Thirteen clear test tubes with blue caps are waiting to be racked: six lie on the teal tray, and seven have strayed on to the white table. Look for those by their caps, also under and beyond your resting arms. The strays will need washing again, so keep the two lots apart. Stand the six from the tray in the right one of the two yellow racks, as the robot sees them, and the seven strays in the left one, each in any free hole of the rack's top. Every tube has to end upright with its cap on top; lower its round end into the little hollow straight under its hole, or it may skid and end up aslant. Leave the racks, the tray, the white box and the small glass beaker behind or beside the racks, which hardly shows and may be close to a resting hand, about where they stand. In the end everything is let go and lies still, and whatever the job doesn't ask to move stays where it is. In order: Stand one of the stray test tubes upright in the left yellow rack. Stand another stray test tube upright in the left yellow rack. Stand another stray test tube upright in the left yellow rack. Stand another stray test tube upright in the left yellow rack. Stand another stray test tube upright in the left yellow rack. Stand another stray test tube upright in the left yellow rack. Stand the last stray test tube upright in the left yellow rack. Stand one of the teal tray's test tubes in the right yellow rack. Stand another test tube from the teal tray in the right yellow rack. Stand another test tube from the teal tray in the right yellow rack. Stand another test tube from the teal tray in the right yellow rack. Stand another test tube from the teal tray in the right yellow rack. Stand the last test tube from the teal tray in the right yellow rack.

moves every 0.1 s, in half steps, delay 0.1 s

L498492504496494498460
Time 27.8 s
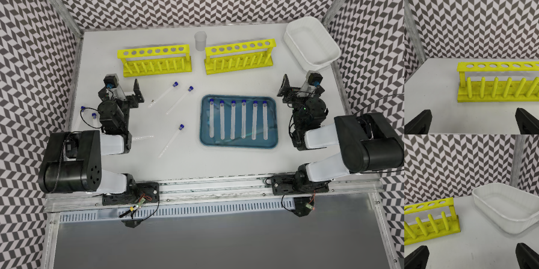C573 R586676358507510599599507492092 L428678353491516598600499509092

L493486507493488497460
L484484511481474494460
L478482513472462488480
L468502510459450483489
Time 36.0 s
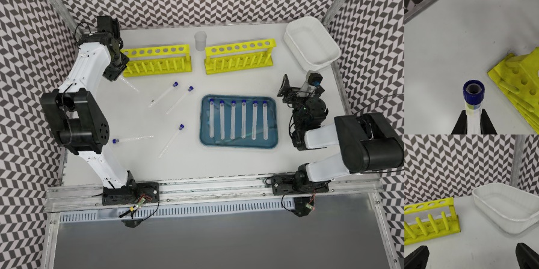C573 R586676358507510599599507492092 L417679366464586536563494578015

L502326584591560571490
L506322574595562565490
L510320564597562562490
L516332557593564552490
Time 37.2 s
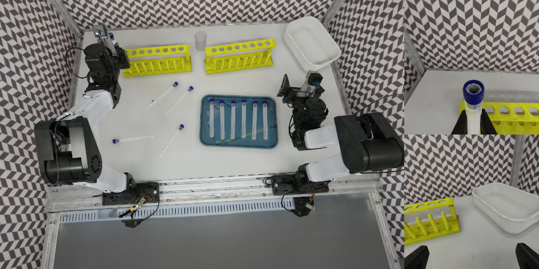C573 R586676358507510599599507492092 L423663381489532594599500511015

L498414518529504504490
L497414517529502504490
L497416517529502504490
L498424514527500503490
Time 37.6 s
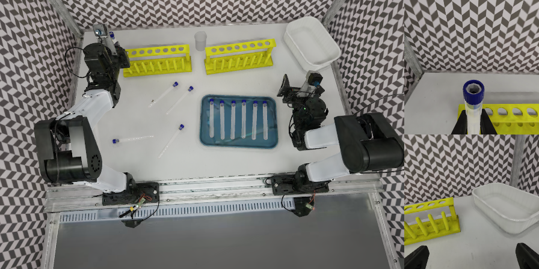C573 R586676358507510599599507492092 L423659382490528596599500510015

L497442507519500503490
L500462503513500501490
L499476498507500500490
L500484497
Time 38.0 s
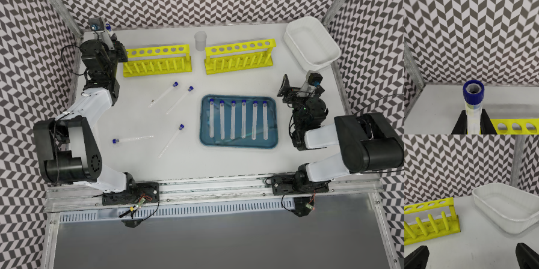C573 R586676358507510599599507492092 L423654384490520597600500510015

L500488497
L500494497
hold
L500504500
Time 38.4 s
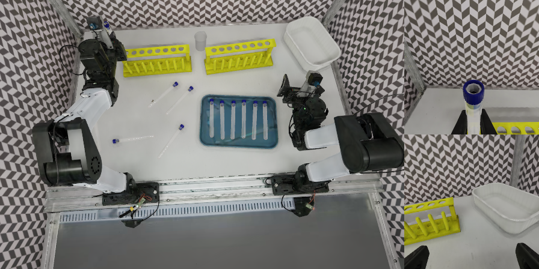C573 R586676358507510599599507492092 L423652384490518598600500510015

L500506500
L500506500
L500504500
L500504500
L500504500
L500504500
L500504500
L501508516
L503512532
L503522549498502501490
L502546559
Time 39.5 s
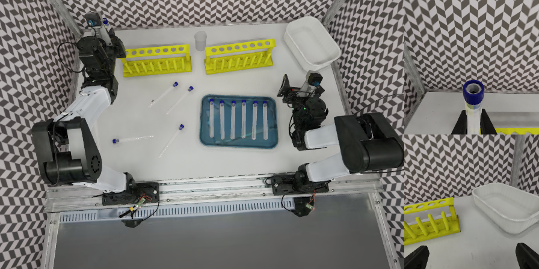C573 R586676358507510599599507492092 L423649387490516598600500510015

L504568537493502500490
L505572514
L504566499
L506574498
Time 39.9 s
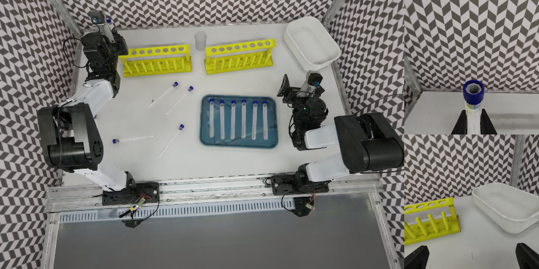C573 R586676358507510599599507492092 L422655391490518598600500510015

L506588501
L506594501
L506590498
L506584498
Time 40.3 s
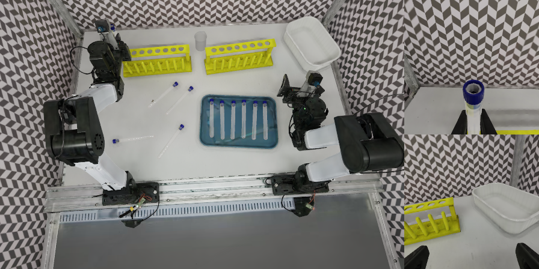C573 R586676358507510599599507492092 L422665391490519598600500510015

L505580497
L505580497
L506570501
L506562505
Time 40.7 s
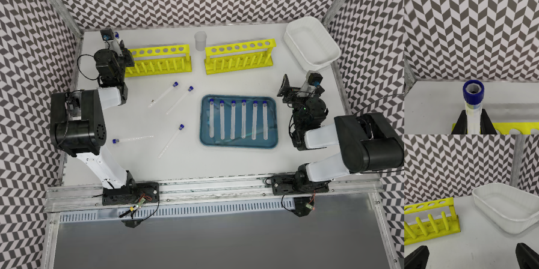C573 R586676358507510599599507492092 L422674392491518598600500510015

L505546504
L506534501
L507524500
L506524498
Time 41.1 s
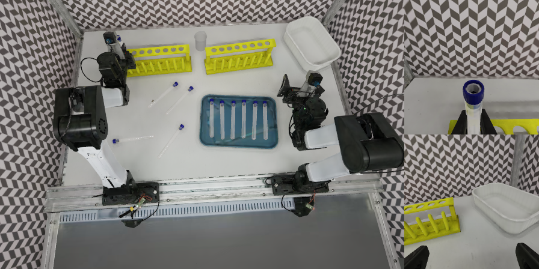C573 R586676358507510599599507492092 L422676393491518598600500510015

L506526498
L503526498
L505522497
L502514496
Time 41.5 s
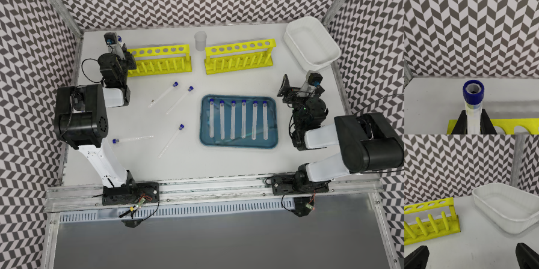C573 R586676358507510599599507492092 L422678393491518598600500509015

L502508496
L499508496
L500506497
L500504497
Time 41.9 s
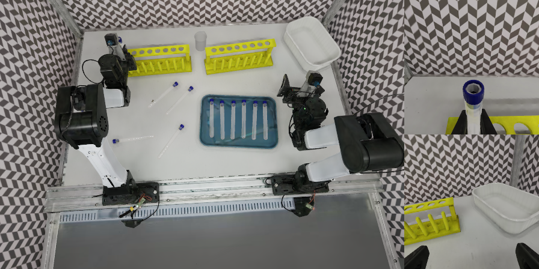C573 R586676358507510599599507492092 L423679393491519598600500509015

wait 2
L500504500498498501514
L500504500498498501511
L502484486500500500509
L507464471503500500500
